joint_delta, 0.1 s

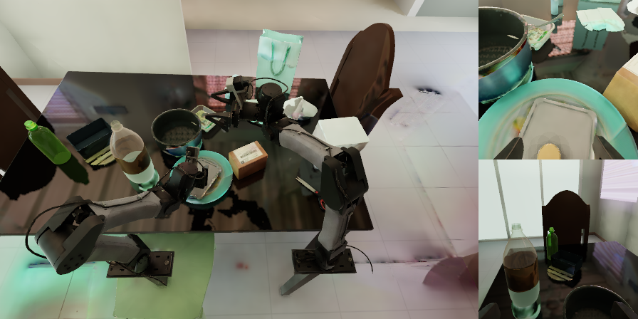R joints 30 105 85 24 -52 3, 386 63 355, 15 99 5, 99 -15 -1, 92. L joints -43 72 28 14 -25 -17, 312 127 125, 86 -22 -46, -23 -97 3, 60. Camera -193 4 897, 57 -3 -82, -2 -100 2

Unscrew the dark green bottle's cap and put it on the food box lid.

R500500500500500500499 L490420582300484492499
